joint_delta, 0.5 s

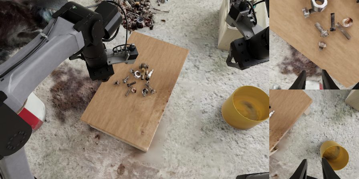R joints 5 89 103 -84 -5 -14, 319 -263 276, 30 12 -95, 34 -94 -1, 28. L joints -32 114 111 -81 1 40, 339 100 171, 7 -4 -100, -95 -31 -6, 30. Camera 2 -3 723, 46 1 -89, 0 -100 -1

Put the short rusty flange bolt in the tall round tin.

R500500500500500500499 L475523527496501573501
